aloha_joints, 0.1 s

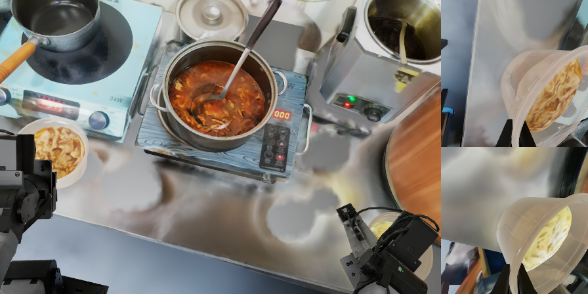R joints -29 59 39 -45 12 -67, 193 -367 110, 26 -37 -89, 52 -72 45, 9. L joints 14 46 33 -50 0 -90, 192 287 106, 43 12 -89, 86 23 45, 8. Camera 11 6 872, 41 -4 -91, 21 -97 13
[0.253, 0.801, 0.575, -0.865, 0.004, -1.575, 0.09, -0.500, 1.022, 0.673, -0.779, 0.211, -1.165, 0.10]

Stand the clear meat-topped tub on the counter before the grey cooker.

[0.178, 0.770, 0.562, -0.892, 0.005, -1.571, 0.06, -0.434, 0.898, 0.622, -0.838, 0.174, -1.240, 0.07]
